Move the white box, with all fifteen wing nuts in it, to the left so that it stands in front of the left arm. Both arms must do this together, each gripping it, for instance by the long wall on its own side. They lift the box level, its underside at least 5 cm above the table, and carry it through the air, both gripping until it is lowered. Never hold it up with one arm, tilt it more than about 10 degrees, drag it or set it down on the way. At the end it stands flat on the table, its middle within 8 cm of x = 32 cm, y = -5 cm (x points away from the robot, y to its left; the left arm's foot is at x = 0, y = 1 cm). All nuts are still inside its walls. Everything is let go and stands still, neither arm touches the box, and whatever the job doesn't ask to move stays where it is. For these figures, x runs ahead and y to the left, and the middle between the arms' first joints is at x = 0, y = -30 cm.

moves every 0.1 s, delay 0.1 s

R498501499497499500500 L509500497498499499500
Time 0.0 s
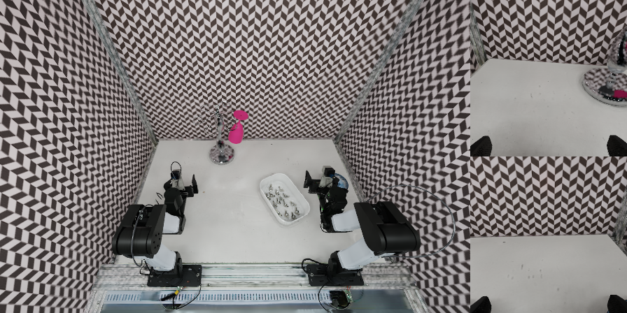C551 R593683377504508600600499496092 L438690376496519598600495505091

R497502497495497500500 L518500494496499498500
R495502496491495500493 L531499490493497497494
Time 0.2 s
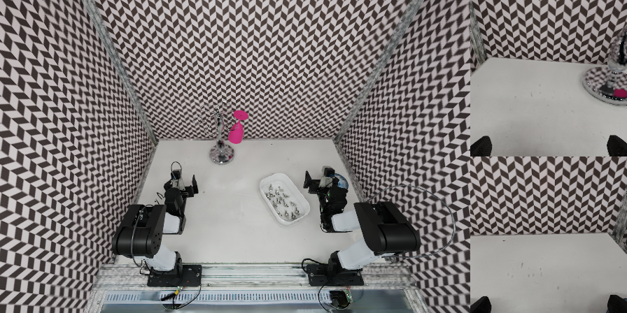C551 R593684377504510599600499496092 L439690376496520598600495505091

R492500495489493500493 L536497487491496496494
R493502496489493500500 L529501488490494496500
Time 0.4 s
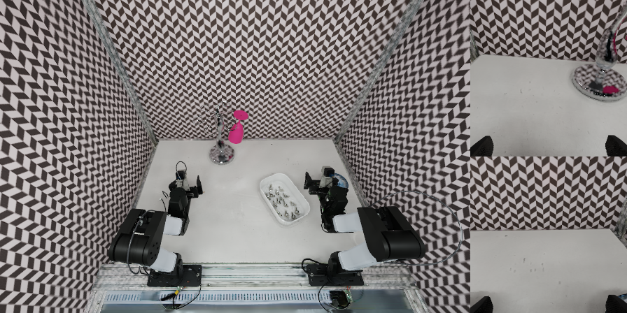C551 R592684376502514599600499499087 L446689374499522597600493503087

R492504497488493499495 L525502489489491496494
R492506497486492499495 L526502490488490496494
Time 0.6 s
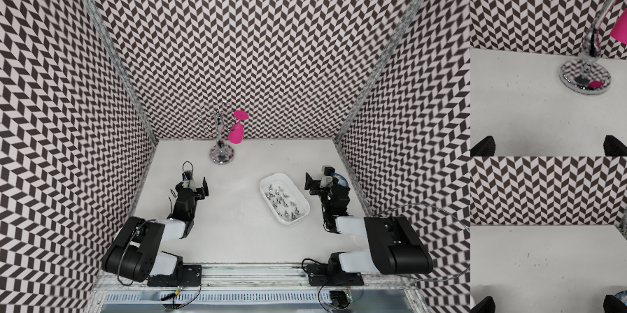C551 R591684375499519598600499501085 L453689372499527596600491503085

R491505496485492499500 L530499488488490496500
R491502496486491499494 L531497487488490496495
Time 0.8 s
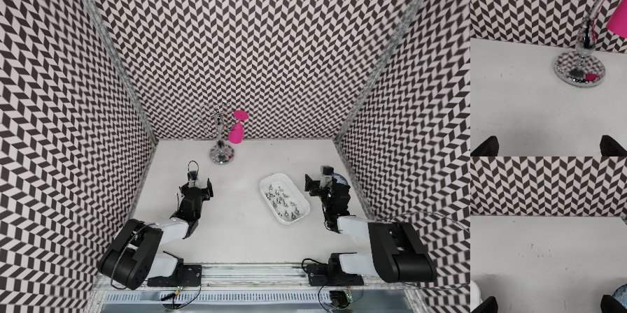C551 R590685374496525597600499505081 L459689370499532595599490505080

R490503495485491499494 L529497486487489496495
R490506493485491499500 L528499485487489497500
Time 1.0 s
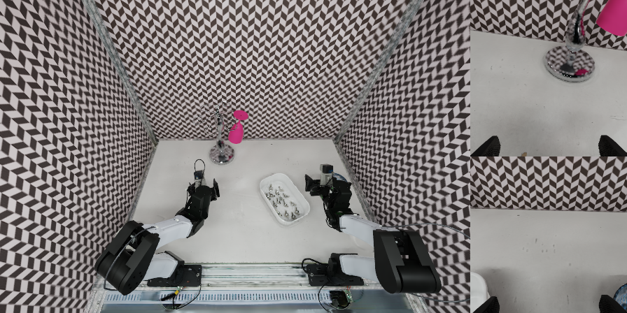C551 R589685373492531595600500508078 L466688368498537593599488507077

R490505493485491499494 L528499484487489497494
R490503492485491499494 L529501483487489498494
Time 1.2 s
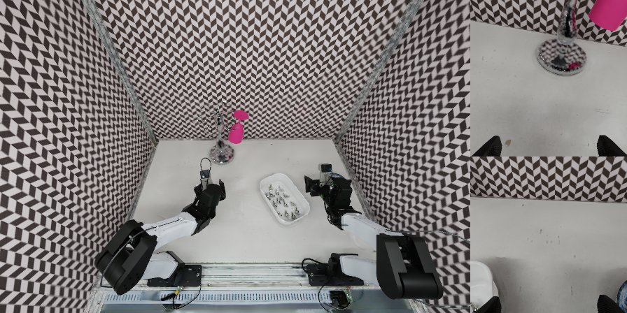C551 R588686372489539592599500512075 L473687366497542591598485510074

R491501493486491499500 L528504483486490499500
R491500492486491500494 L529504482487490499495
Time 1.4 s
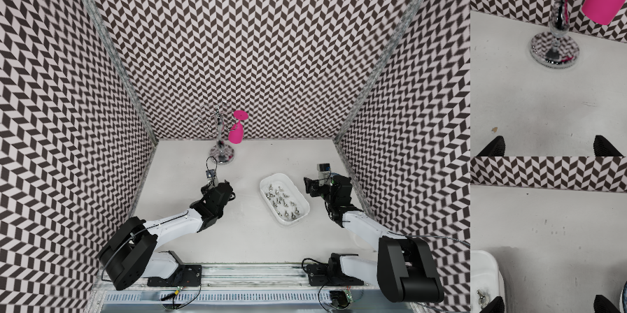C551 R587688372486546588599501515071 L480686364497548588598483513070

R491500492486491500494 L528503482487490499495
R490500491486491500500 L528502482488490499500
